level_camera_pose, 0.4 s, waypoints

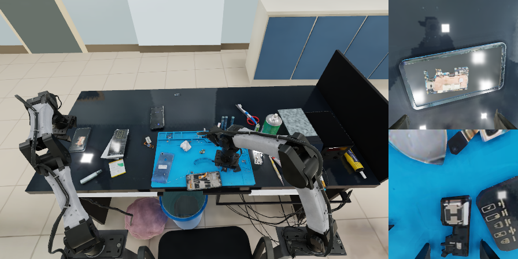R 123 807 434, 0 100 0, 97 0 -24, 45. L -629 737 597, -9 98 19, 4 -19 98, 76. Camera 821, -2 77 64, 100 2 0
R531702359500600500597500476045 L343684399491598519504481598076

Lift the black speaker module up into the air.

R531703359501600500597499477037 L344678398490597522505478597076
